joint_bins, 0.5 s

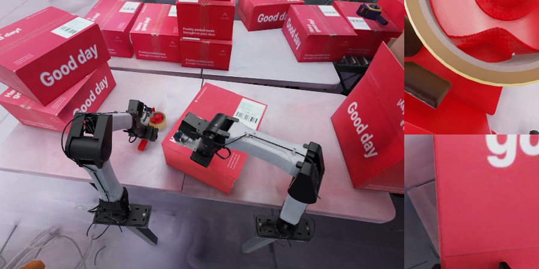R joints 63 101 96 -71 7 -6, 187 21 190, 21 15 -97, 91 -38 13, 46. L joints 0 102 54 -21 5 9, 372 294 25, 36 -8 -93, -18 -98 2, 85. Camera -184 10 864, 57 2 -82, 7 -100 3

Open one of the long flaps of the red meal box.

128 129 135 121 127 127 121 128 128 128 128 128 128 255
